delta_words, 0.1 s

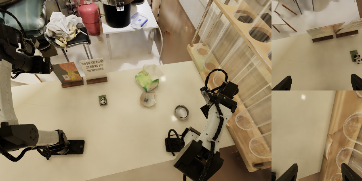R 417 717 312, 40 88 24, 83 -46 31, 70. L -400 537 423, -2 88 47, 100 1 3, 94. Camera 841, 2 86 51, 100 -2 0

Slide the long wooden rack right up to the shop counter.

done
